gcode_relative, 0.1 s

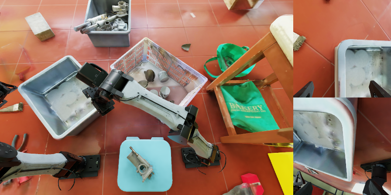R 244 192 192, 0 56 -83, -76 -54 -36, 80. L 315 577 185, 54 3 -84, 62 -69 37, 80. Camera 57 0 709, 37 -6 -93, -7 -100 4

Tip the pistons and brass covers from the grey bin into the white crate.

T1 G91 G1 X0.0 Y0.0 Z0.0 A0.0 B0.0 C0.0 S80.5
T2 G91 G1 X0.0 Y0.0 Z0.0 A0.0 B0.0 C0.0 S79.6
